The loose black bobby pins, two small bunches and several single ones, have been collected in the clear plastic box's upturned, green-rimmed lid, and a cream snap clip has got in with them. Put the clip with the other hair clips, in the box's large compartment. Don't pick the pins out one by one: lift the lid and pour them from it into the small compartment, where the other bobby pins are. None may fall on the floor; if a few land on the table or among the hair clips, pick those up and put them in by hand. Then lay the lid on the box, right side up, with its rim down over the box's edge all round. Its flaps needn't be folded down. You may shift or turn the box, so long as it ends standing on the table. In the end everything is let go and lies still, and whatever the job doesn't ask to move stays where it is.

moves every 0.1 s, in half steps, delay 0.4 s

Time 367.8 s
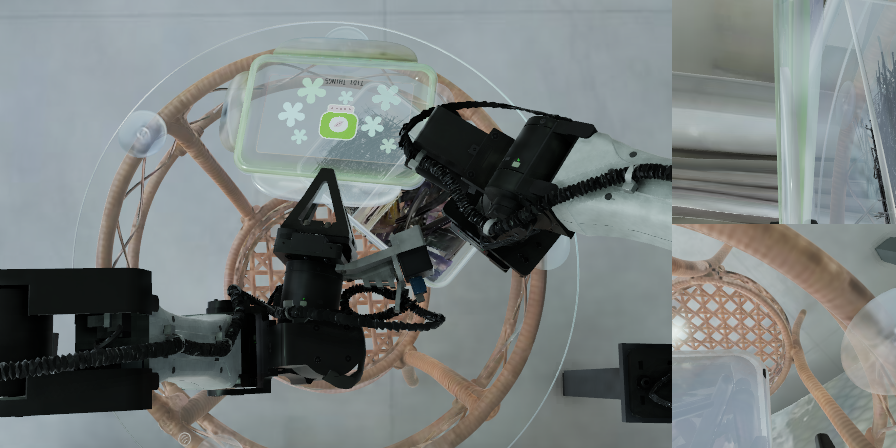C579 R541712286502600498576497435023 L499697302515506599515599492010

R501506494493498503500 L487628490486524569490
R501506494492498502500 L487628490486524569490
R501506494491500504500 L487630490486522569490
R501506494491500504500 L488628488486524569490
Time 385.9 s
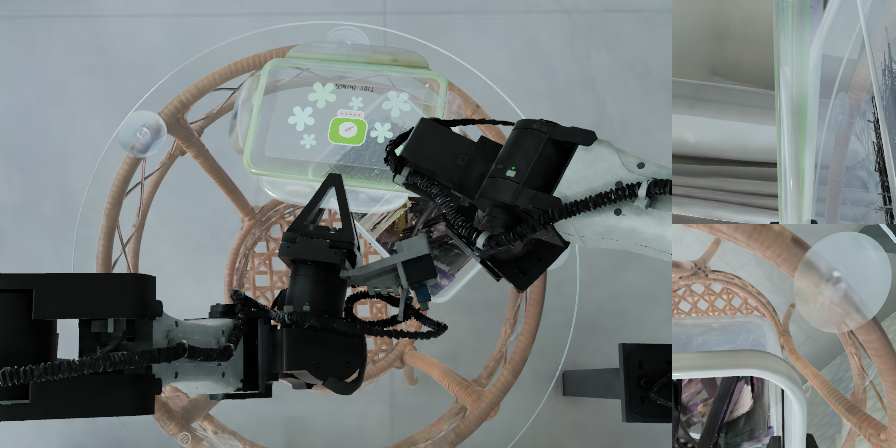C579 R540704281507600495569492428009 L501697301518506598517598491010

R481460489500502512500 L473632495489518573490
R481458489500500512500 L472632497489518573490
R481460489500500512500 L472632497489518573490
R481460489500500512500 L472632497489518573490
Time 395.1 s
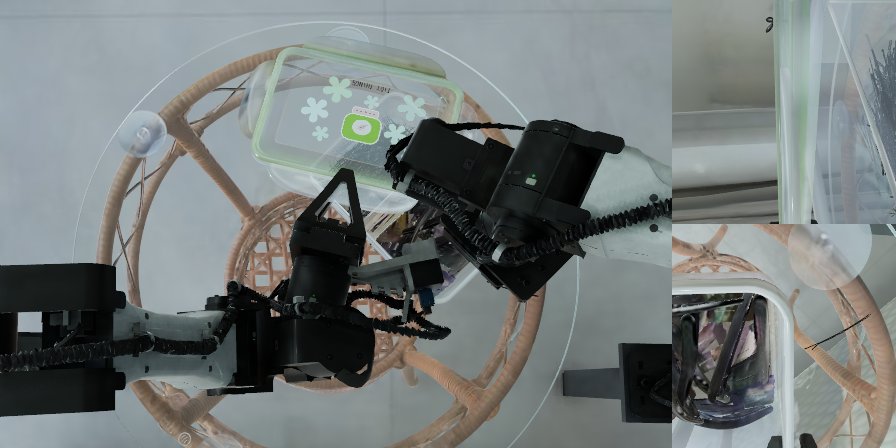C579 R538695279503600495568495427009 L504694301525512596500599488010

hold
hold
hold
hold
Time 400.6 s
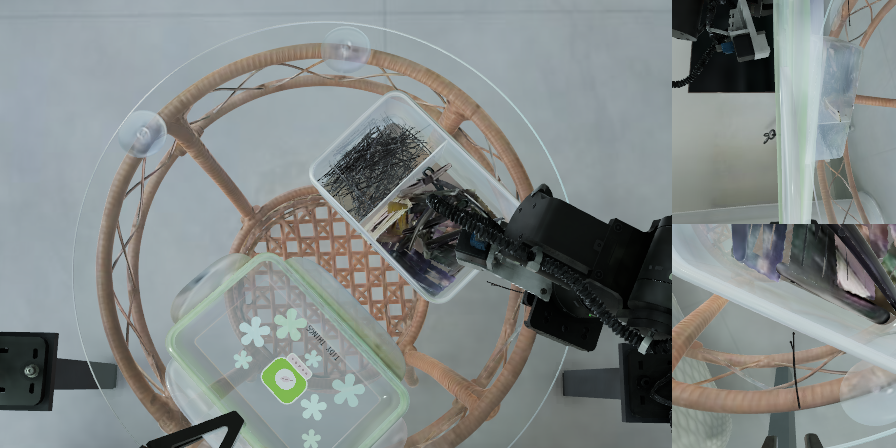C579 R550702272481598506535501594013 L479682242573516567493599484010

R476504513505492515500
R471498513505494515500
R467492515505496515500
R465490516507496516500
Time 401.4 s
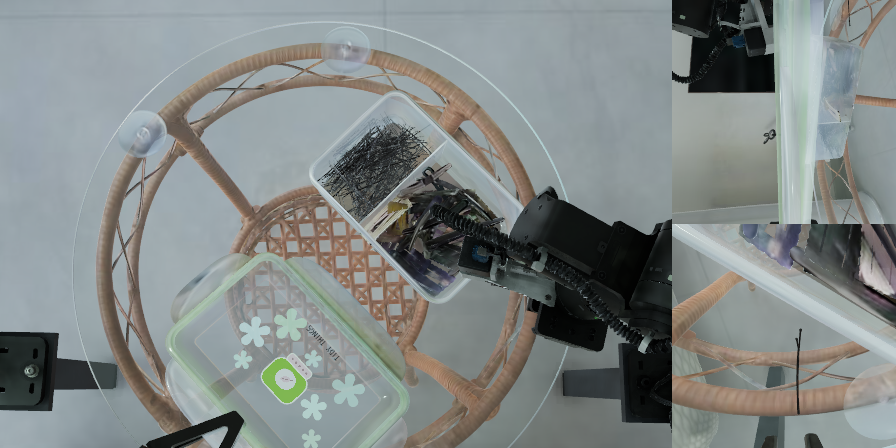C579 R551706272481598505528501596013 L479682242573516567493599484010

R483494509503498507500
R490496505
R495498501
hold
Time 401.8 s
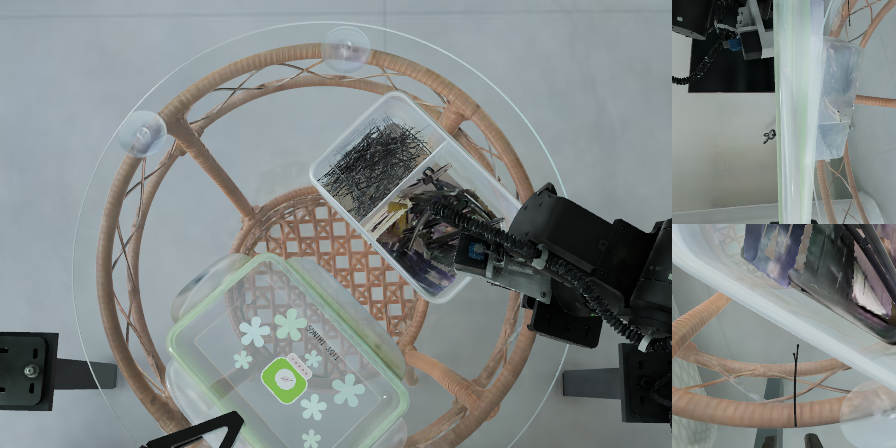C579 R549705273477597506527500596013 L479682242573516567493599484010

hold
hold
R498518503500502500500
R498534503500504500500
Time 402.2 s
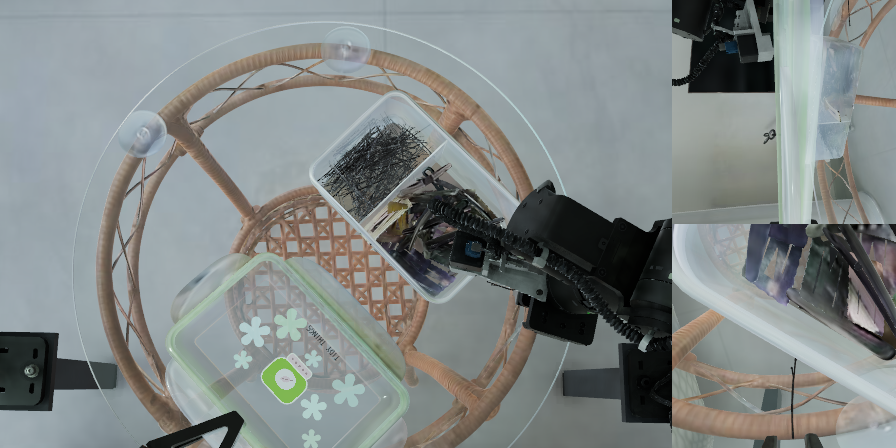C579 R547705274474596507526500597013 L479682242573516567493599484010

R498538503
R506544501
R507542500499506497500
R507538500499506497500
R509536501499506497500
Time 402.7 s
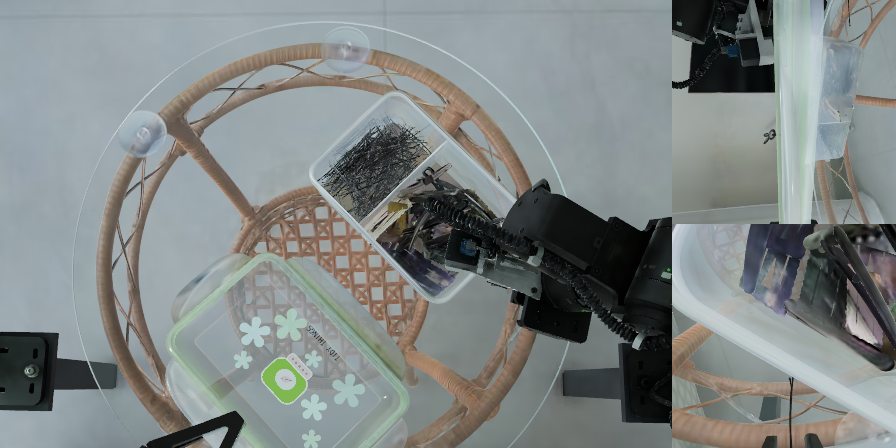C579 R546706274473596508526499597013 L479682242573516567493599484010

R510532499499506497500
R510532499499506497500
R513532498498506496500
R514532497498506496500
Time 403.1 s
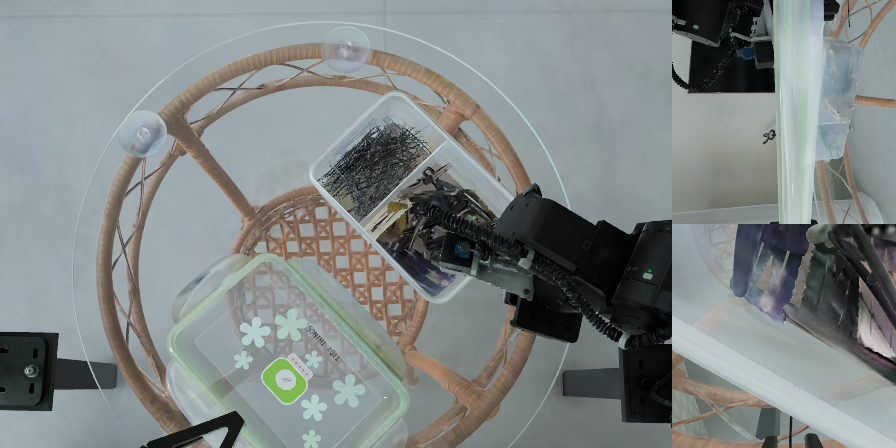C579 R545711275473596508526499597013 L479682242573516567493598484010

R514526497498506496500
R514520497498506496500
R514516497498506496500
R516516496498506496500
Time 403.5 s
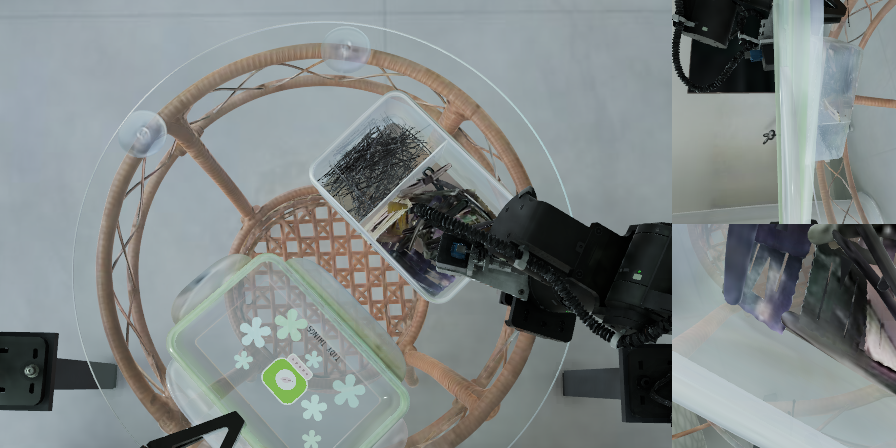C579 R545714275473596508526499597013 L480682242573516567493598484010

R518516494498506496500
R519516495497506493500
R516512496498506496500
R511508497498504496500
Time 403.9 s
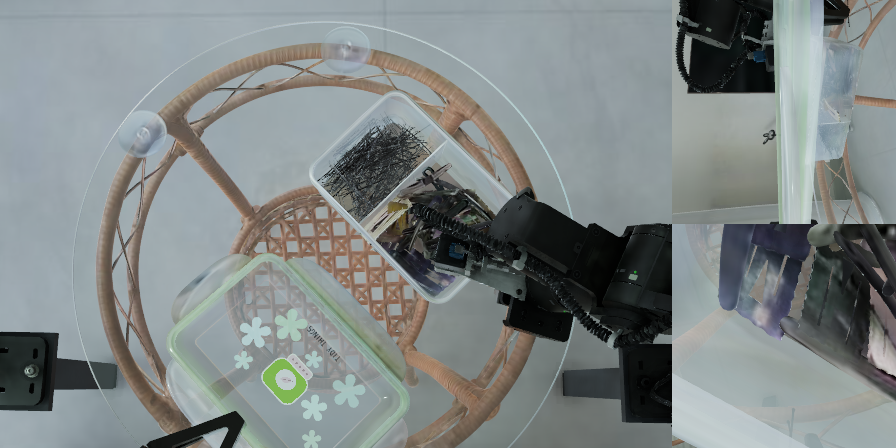C579 R544715275472596508526499597013 L480682242573516567493598484010

R511508497
R511508497
R511508497500502496487
R511508497500502496487
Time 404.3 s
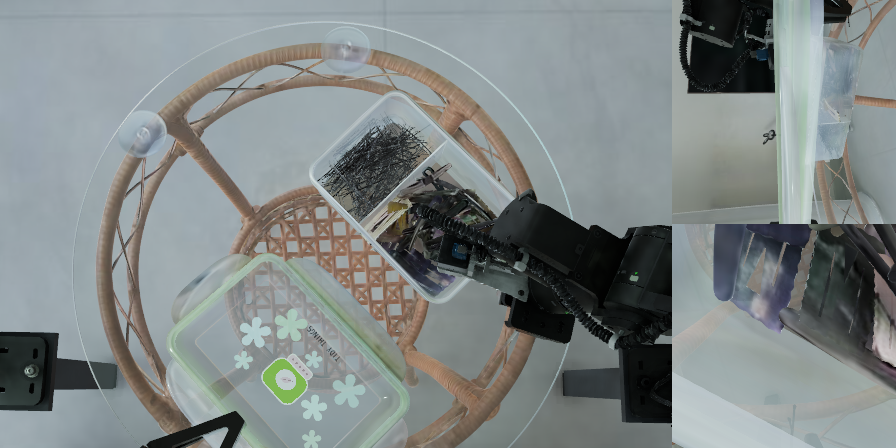C579 R545715275473596508527500596013 L480682242573516567493598484010

R511508497
R512508500
R512508500
R512508500
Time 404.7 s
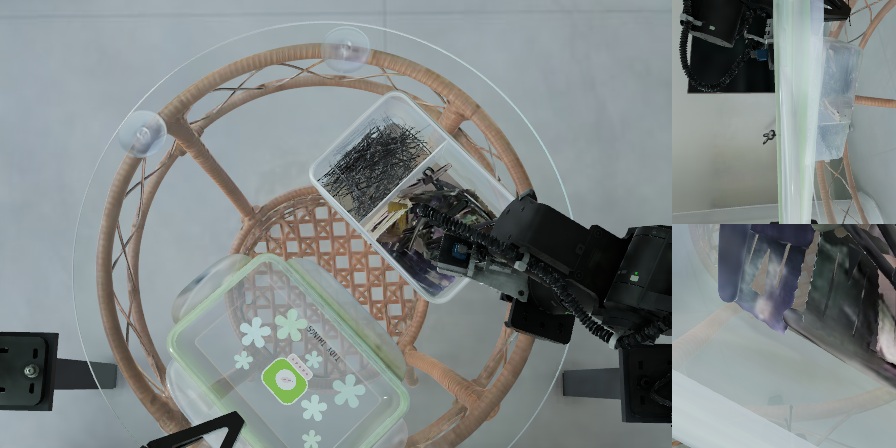C579 R545715274472596507528501596002 L480682242573516567493598484010

R526502492497500489500
R540496484494500482500
R544470482494500480500
R544444482494500480500
R527410490495494485500
R504384500499488495500
R475374518503474502500
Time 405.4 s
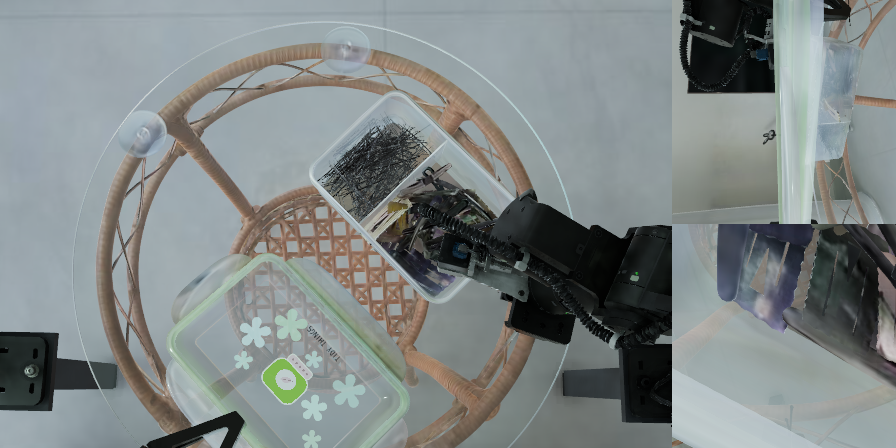C579 R546715274473596506528502596002 L480682242573516567493598484010

R460374527506462506500
R452404534506454506500
R449436535503452502500
R454462530501452498500
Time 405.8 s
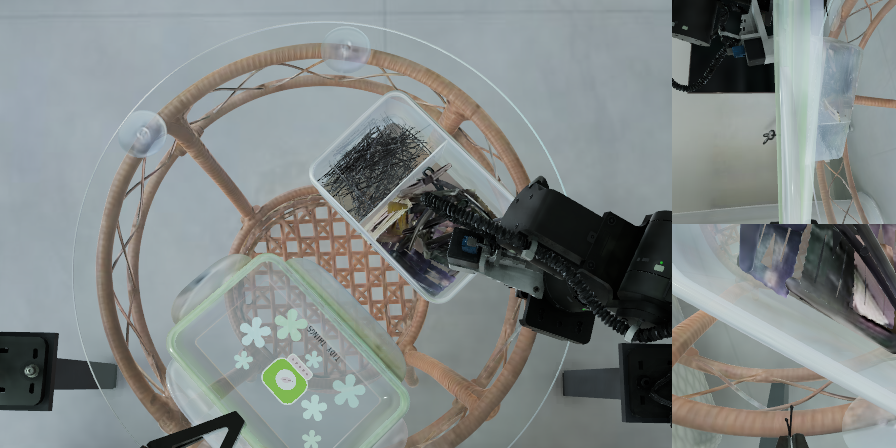C579 R547704274477597504528502596002 L480682242573516567493598484010

R449476535499450497500
R440478541500448500500
R447482538499452502500
R445486537497450501500
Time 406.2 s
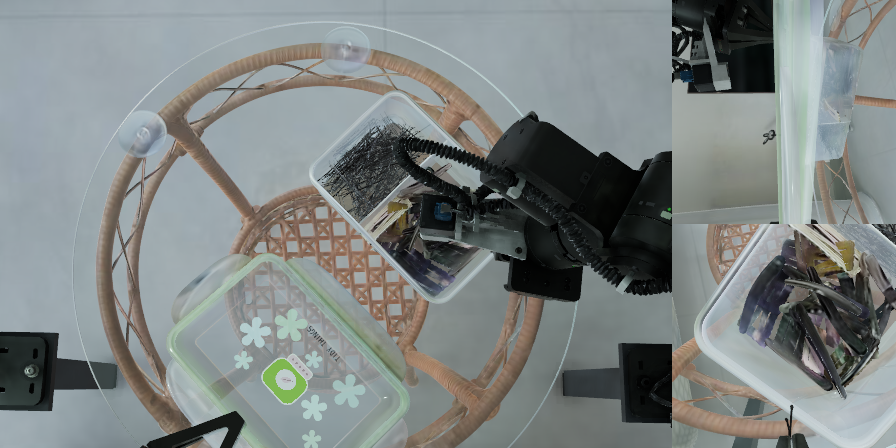C579 R538690282473596505513499599002 L480682242573516567493598484010

R444488539497448501500
R448488532497454501500
R451492531497456501500
R457492525496458500500
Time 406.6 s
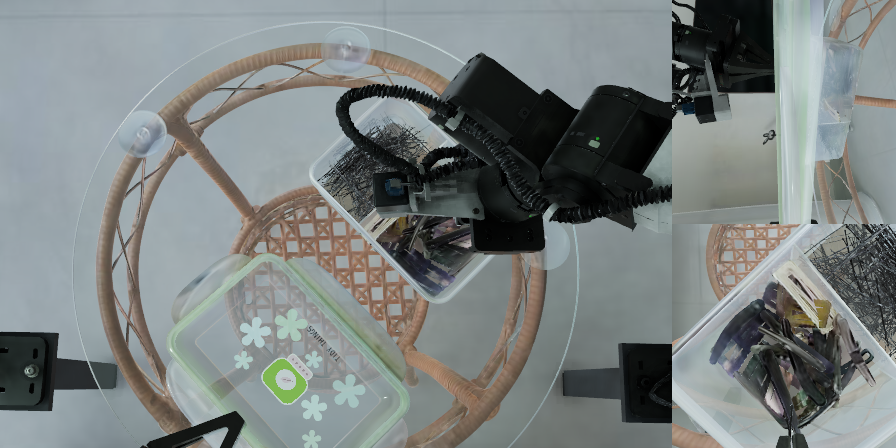C579 R529690290474596499494499600002 L480682242573516567493598484010

R457492528496462500500
R468492518496468500500
R478492510496476500500
R481490505496480500500
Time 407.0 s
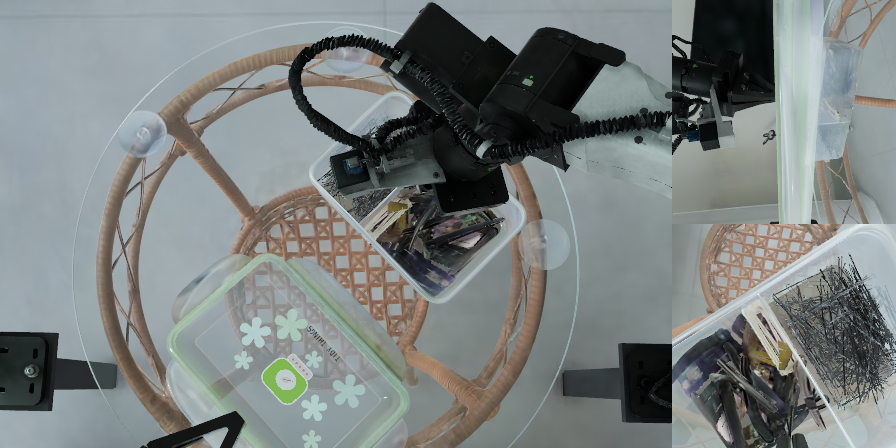C579 R520691299475597495476499597002 L480682242573516567493598484010

R481490505496484500500
R484490504495486501500
R487492502495488501500
R488492500495490501500
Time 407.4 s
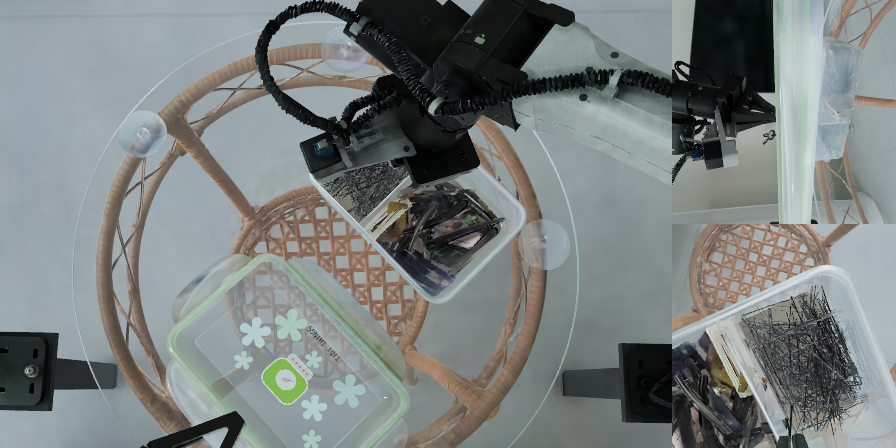C579 R514692304475597493465498594002 L480682242573516567493598484010

R487492502496490500500
R485490502496490500500
R489490498496490500500
R494490494496490500500
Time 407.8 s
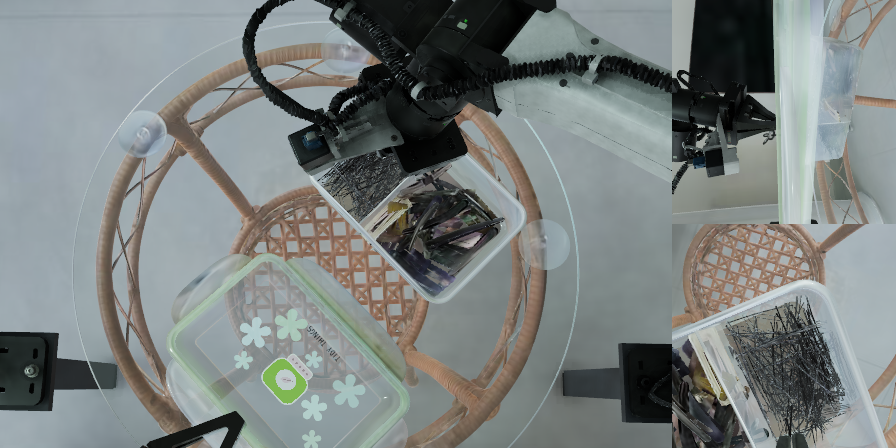C579 R512693307475596492462498593002 L480682242573516567493598484010

R499490490494492499500
R499490490494492499500
R499490490496492500500
R499490490496492500500
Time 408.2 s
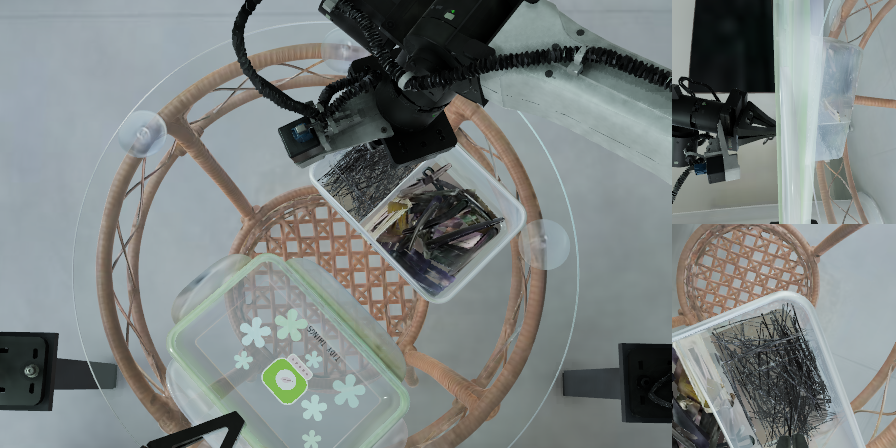C579 R509693308475596492461497592002 L480682242573516567493598484010

R501492491496494500500
R500494493
R501500494
R500502496
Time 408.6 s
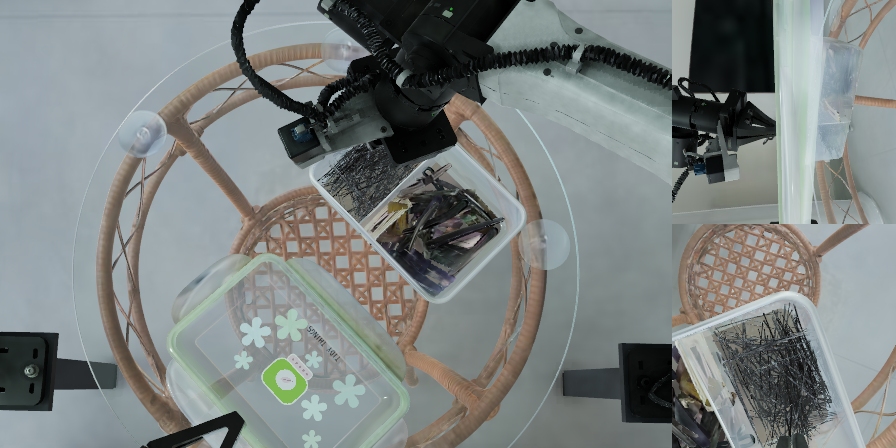C579 R509692308475596491460498592002 L480682242573516567493598484010

hold
hold
hold
hold
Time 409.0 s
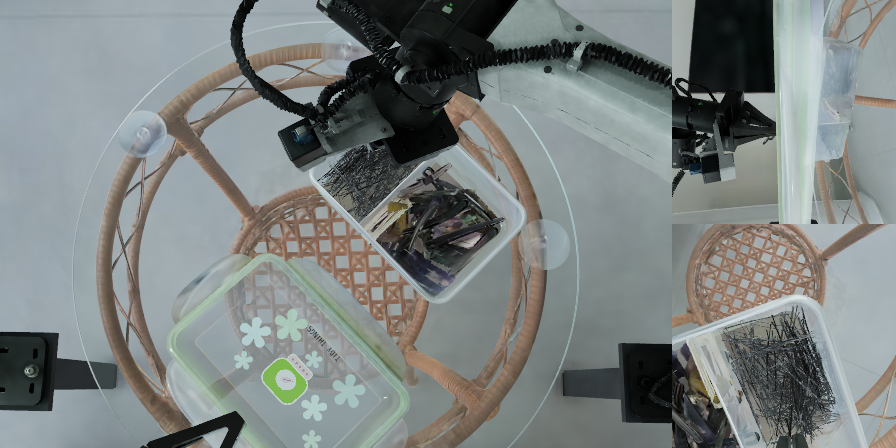C579 R509691307475596489458499591002 L480682242573516567493598484010

R491504506502500504500
R484510511505500508500
R482528515506500509500
R482546515506500509500
R489560510504500505500
R494562506
R494552506
R494540506
